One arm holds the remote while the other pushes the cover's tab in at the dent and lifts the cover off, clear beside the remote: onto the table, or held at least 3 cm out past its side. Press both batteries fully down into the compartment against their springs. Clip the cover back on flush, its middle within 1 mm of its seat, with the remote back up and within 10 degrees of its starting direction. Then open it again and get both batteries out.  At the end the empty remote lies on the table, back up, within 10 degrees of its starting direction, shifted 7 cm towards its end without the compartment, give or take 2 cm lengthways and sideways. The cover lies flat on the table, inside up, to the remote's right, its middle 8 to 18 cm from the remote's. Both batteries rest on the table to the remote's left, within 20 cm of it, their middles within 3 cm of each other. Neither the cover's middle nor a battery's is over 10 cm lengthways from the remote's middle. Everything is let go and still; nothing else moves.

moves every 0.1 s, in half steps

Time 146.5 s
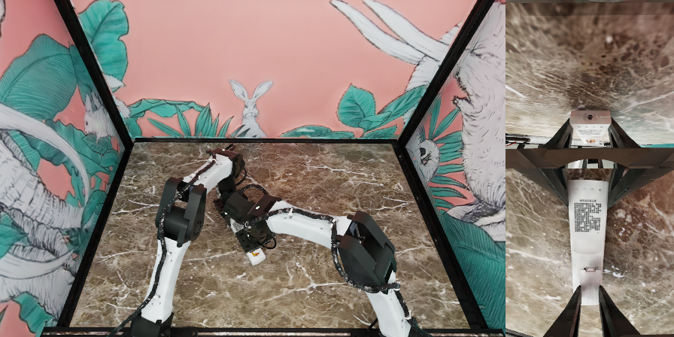C551 R500713344491598515587500550024 L487720367516593466587503549048

R504502499 L504514507
R504504499 L504514507
R504504499 L504514507
R504504499 L504514507
R504502499 L504514507
R504502499 L504514507
R504504499 L504514507
L504514507
L504514507
L504514507
L504514507
L504514507
R499504496 L504514507
R496508495 L504514507
R496512495 L504514507
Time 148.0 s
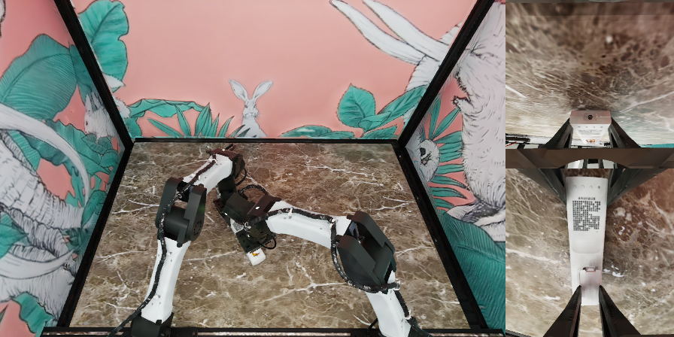C551 R500713344492599515587500549024 L487720367516593466587503549048

R496514495 L504514507
R496510495 L504514507
R496508495 L504514507
R496506495 L504514507
R496506495 L504514507
R498506494 L504514507
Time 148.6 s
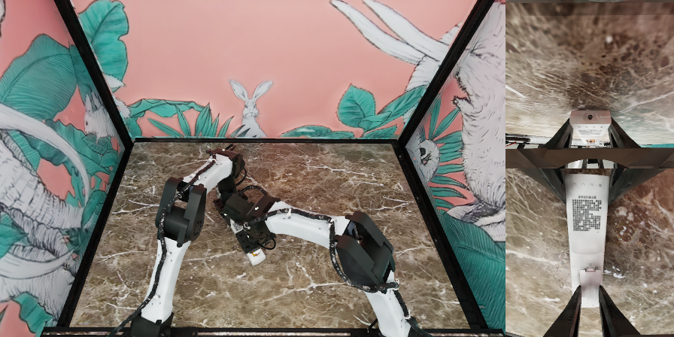C551 R500714344492599515587500549024 L487720367516593466587503549048

R498506494 L504514507
R499504496 L504514507
R498500501 L504514507
L504514507
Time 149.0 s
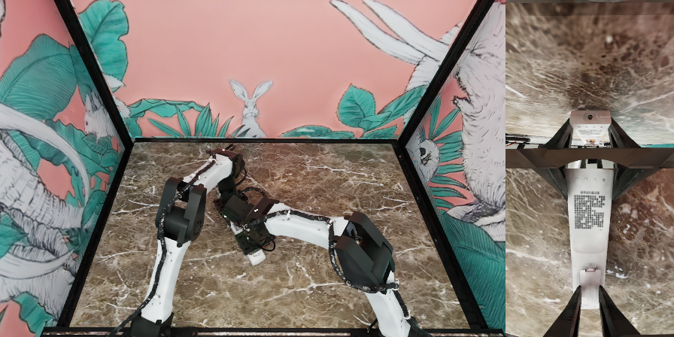C551 R500715343492599515587500550024 L487720367516593466587503549048

L504514507
L504514507
L504514507
L504514507
R501500502 L504514507
R500502500 L504514507
R501504502 L504514507
R503504501 L504514507
R502504499 L504514507
R502506499 L504514507
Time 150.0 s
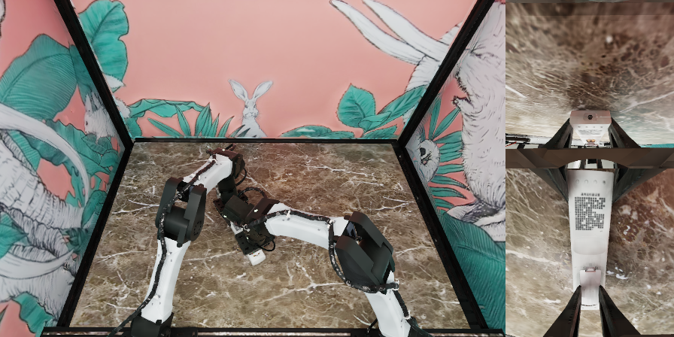C551 R500715344492599515587500550024 L487720367516593467587503549048

R502504499501500502514 L504514507
R502504499501500502512 L504514507
R502502499500500500508 L504514507
R503502497 L504514507
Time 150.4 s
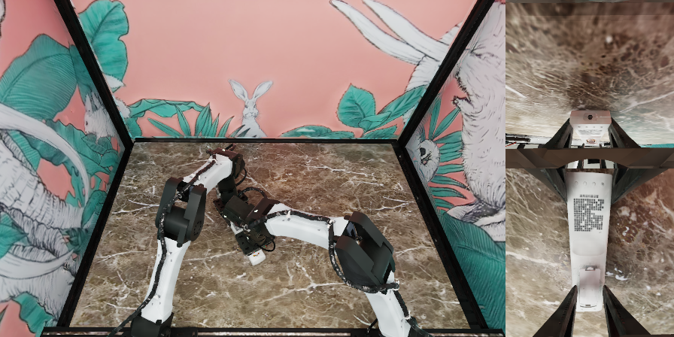C551 R500715344492598516587499549036 L487720367516593467587503549048

R503502497 L504514507
R503502497 L504514507
R501502496 L504514507
R498502494 L504514507
R498502494 L504514507
R498502494 L504514507
R498502494 L504514507
R498502494 L504514507
R498502494 L504514507
R498502494 L504514507
R498502494 L504514507
R499502496 L504514507
R498502494 L504514507
R499502496 L504514507
R499502496 L504514507
L504514507
